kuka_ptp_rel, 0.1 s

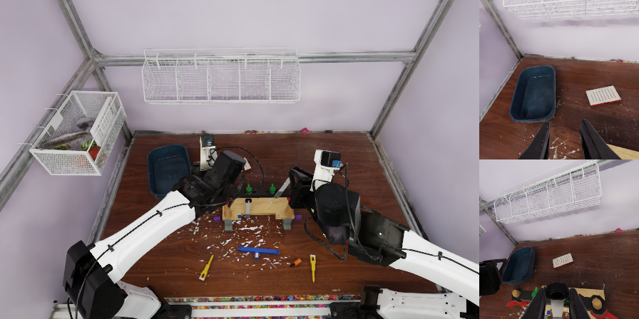R joints 61 61 64 -21 43 32, 259 -85 357, 94 26 -23, 18 -93 -33, 21. L joints -43 81 74 -37 -51 -29, 355 158 277, 85 26 -46, 23 -96 -13, 32. Camera -121 63 886, 63 -1 -78, -1 -100 0

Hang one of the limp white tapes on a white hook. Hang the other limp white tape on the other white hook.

R: PTP_REL {A1 0.70, A2 1.00, A3 -1.03, A4 0.29, A5 0.86, A6 1.30}
R: GRIP(7.7)
L: GRIP(32.0)
